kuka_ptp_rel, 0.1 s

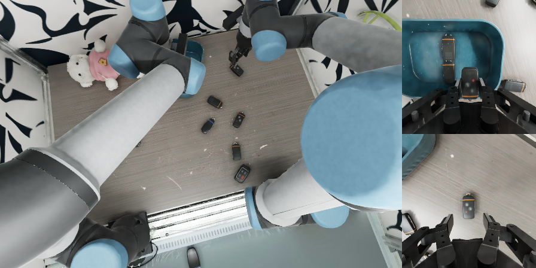R joints -189 -72 111 -129 -90 -38, 550 -252 90, 0 0 -100, 49 -87 0, 53. L joints -219 -66 99 -123 -90 73, 553 33 99, 0 0 -100, -93 37 0, 30. Camera 160 3 744, 20 -5 -98, -24 -97 0

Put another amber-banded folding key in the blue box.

R: PTP_REL {A1 -0.07, A2 1.25, A3 0.66, A4 -1.93, A5 0.00, A6 -0.07}
L: PTP_REL {A1 -0.05, A2 0.86, A3 0.39, A4 -1.26, A5 0.00, A6 0.18}
L: GRIP(0.3)
